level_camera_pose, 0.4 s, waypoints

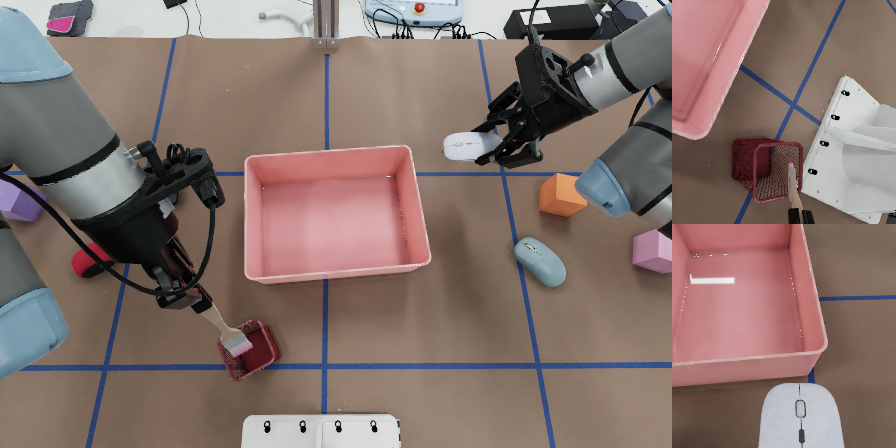R 262 528 342, -50 87 1, 1 0 100, 56. L -168 449 60, 25 86 -45, 43 -52 -74, 6. Camera 684, 1 94 34, 100 -1 0
R565632335450587501501500600056 L458612265525586455543448426006

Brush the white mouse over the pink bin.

R565631335450587501501500600016 L458611265525586455543448426000
